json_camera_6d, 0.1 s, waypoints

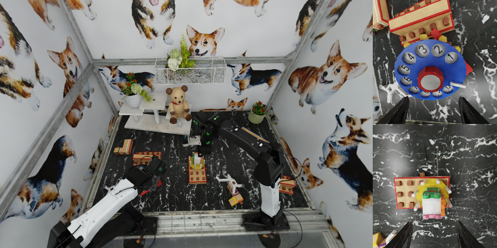R 68 139 828, -26 63 73, -3 -76 64, 57. L -194 269 776, -22 25 94, 93 36 12, 64. Camera 884, 0 -65 -76
{"right": {"position": [0.068, 0.139, 0.828], "rotation": [-0.965, -0.150, -0.216, -0.026, -0.764, 0.645], "gripper": 0.057}, "left": {"position": [-0.194, 0.269, 0.776], "rotation": [0.308, -0.899, 0.312, 0.925, 0.359, 0.123], "gripper": 0.064}}

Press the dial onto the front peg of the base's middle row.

{"right": {"position": [0.067, 0.142, 0.831], "rotation": [-0.966, -0.148, -0.211, -0.028, -0.754, 0.656], "gripper": 0.056}, "left": {"position": [-0.198, 0.269, 0.779], "rotation": [0.305, -0.898, 0.317, 0.918, 0.366, 0.151], "gripper": 0.064}}
